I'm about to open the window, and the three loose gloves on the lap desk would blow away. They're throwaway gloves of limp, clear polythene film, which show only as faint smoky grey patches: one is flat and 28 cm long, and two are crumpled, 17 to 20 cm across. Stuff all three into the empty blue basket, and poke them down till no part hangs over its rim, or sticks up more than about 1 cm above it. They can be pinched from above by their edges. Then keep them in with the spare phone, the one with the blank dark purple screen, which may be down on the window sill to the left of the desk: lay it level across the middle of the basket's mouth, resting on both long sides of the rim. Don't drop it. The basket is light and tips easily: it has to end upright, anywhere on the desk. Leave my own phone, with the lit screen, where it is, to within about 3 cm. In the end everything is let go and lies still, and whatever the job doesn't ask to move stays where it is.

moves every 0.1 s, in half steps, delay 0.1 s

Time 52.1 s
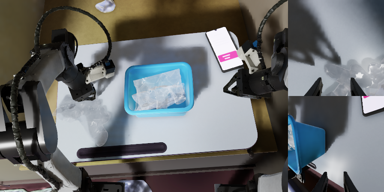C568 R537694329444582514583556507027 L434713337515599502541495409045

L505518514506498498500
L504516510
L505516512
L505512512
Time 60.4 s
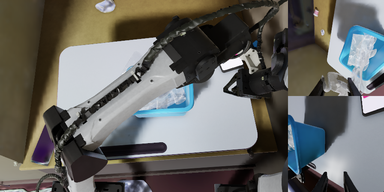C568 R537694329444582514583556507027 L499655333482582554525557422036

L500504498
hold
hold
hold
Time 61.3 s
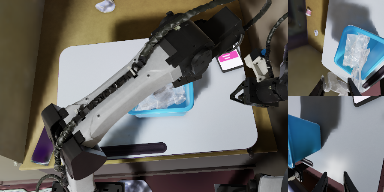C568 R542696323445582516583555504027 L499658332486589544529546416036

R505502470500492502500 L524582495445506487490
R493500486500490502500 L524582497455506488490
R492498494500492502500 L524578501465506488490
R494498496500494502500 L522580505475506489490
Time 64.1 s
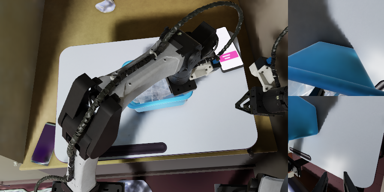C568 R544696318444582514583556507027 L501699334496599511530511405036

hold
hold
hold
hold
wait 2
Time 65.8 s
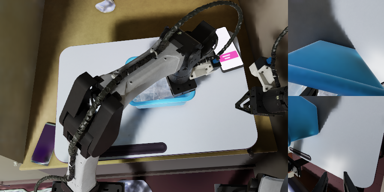C568 R544696318444582514583556507027 L502700336497599510530511405055

L498458502500496498500
L494444498496494496500
L488406497492486490500
L480374493485480489500
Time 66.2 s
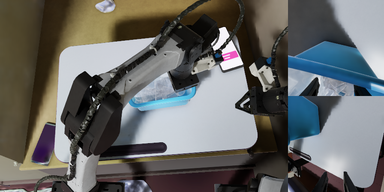C568 R544696318444582514583556507027 L503695338500599511531510405055

L447394482486476491539
L418432468486474497539
L392468451482474505520
L392470453488476503500
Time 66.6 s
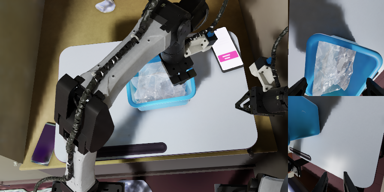C568 R544696318444582514583556507027 L498683339505600506541504409093

L398464463498478498500
L400468467502480498500
L429472475504486498500
L433476481504486498500
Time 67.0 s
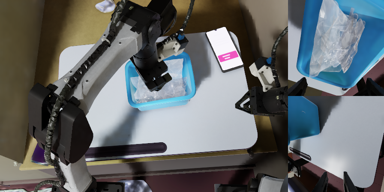C568 R544696318444582514583556507027 L483682335503600501551500414093

L429480479504486498500
L411484476504484498500
L429478479506488498500
L431476479506490498500
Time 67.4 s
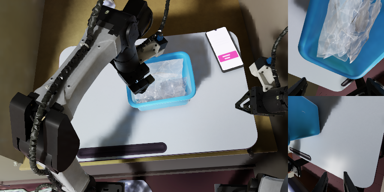C568 R544696318444582514583556507027 L470683333502600500560499420093

L429480479506490498500
L415486472502488498500
L431482477504490500500
L435482477504492500500
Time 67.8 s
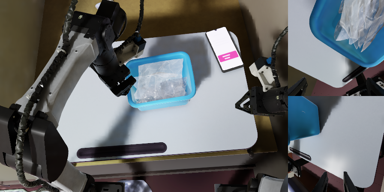C568 R544696318444582514583556507027 L460683332503600501566499425093

L431484475504490500500
L414488470502488500500
L431484475504490500500
L435484475504492500500
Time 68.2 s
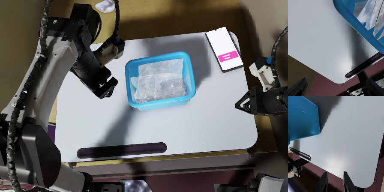C568 R544696318444582514583556507027 L446683330503600500573498432093

L433488473504492500500
L418490470502488500500
L435488473502492500500
L439486475502494500500
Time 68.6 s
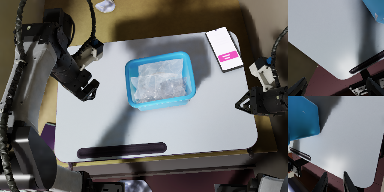C568 R544696318444582514583556507027 L436683328503600500578498437093

L437488473502494500500
L422490470502490500500
L441490471502492502500
L443490473502494502500
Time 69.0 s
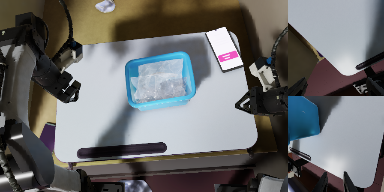C568 R544696318444582514583556507027 L422683327504600501583497445093

L439490473502492502500
L422492470500488502500
L441492475500492502500
L443494481500494502500
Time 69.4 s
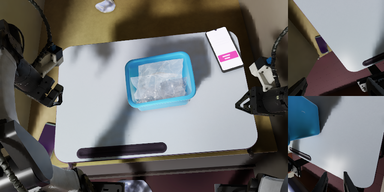C568 R544696318444582515583556507027 L411684324504600501587497451093

L435494483500492502500
L419492482500488502500
L437490485500490502500
L443500487500492502500
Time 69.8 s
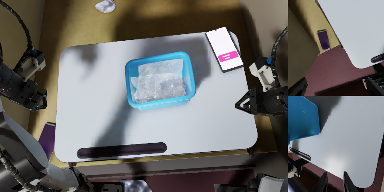C568 R544696318444582515583556507027 L399685321504600500591496458093

L441508485500490502500
L425516483500484502500
L439508485500488504500
L449518490502492504500
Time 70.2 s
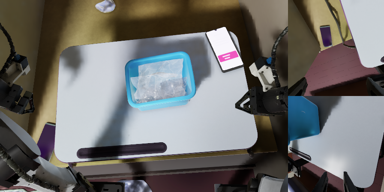C568 R544696318444582515583556507027 L389689319505600499594495466093

L454530492502496506500
L445546491500494504500
L459540486498494502500
L471550487
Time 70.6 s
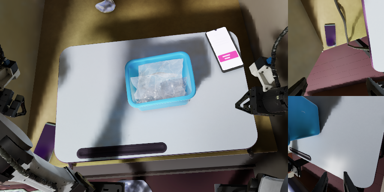C568 R544696318444582515583556507027 L381695319504600501596496471093

L479558489
L479574487
L481556489
L486556493
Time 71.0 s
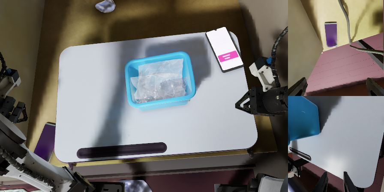C568 R544696318444582515583556507027 L377706318506600499596494472093

L488558499502502506500
L492576494
L494560492
L492560494
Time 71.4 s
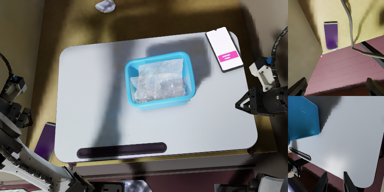C568 R544696318444582515583556507027 L376718317506600499596494471093

L490560498502500506500
L492576496
L496560494
L492558496
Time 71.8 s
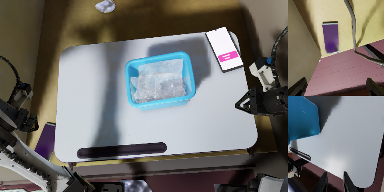C568 R544696318444582515583556507027 L376730317506600500596494471093

L488558499502500506500
L490574496
L496560492
L494558494
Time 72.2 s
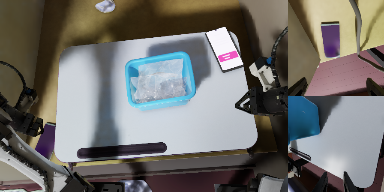C568 R544696318444582515583556507027 L375741317505600500596495471093

L488560497
L488574497
L494558492
L492556496
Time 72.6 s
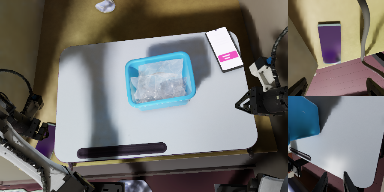C568 R544696318444582515583556507027 L375754317505600500596495471093

L484556501
L484568499
L484554499
L482542503
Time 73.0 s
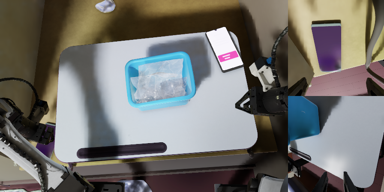C568 R544696318444582515583556507027 L375765316506600499596494471093

L480532507502502506500
L482530505
L488528499
L492522496
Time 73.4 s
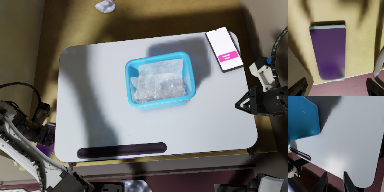C568 R544696318444582515583556507027 L373772317504600501595496470093

L490516496
L492512496
L492510496
L494510496
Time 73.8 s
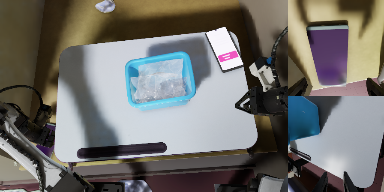C568 R544696318444582515583556507027 L373777317504600501595497470093

L494510494
L496506494
L496500494
L496496494
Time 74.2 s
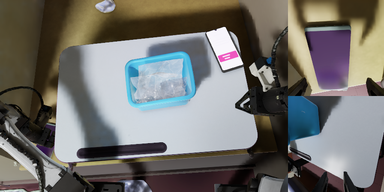C568 R544696318444582515583556507027 L373779317504600501595497470093

L496494494
L498494494
L500494492
L500494492
L500494494
L500494494
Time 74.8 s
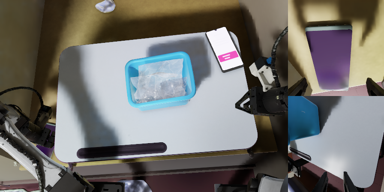C568 R544696318444582515583556507027 L372779317503600501595497470093

L500494496
L500494498
L498494500
L498494502
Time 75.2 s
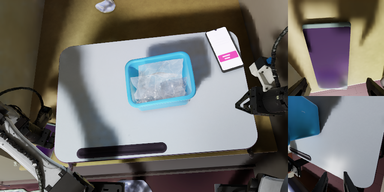C568 R544696318444582515583556507027 L372779316504600500595496470093

L498494502
L498494504
L496494504
L496494504
L496494504
L496496504
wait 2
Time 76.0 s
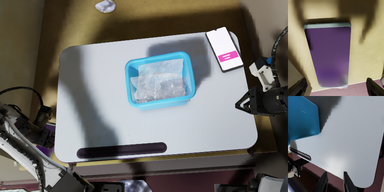C568 R544696318444582515583556507027 L372779316504600500595497470093

hold
R481486519502498494493
R464472538504498490493
R451460556505498484500
R468468546505502486500
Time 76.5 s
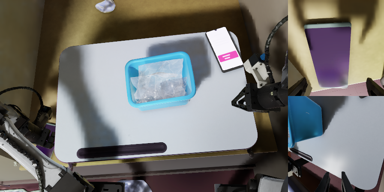C568 R540694321445583513584554510021 L372779316504600500595497470093

R472470547503506484500
R470472547499506482500
R461464560501504480500
R472474545501506484500
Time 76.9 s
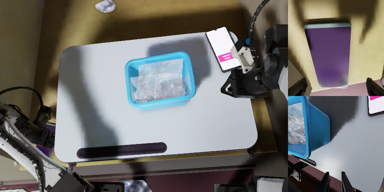C568 R534689327451586514587548513021 L372779316504600500595497470093

R472480537501508484500
R464480536499506482500
R450472550503504478500
R464478540503504482500
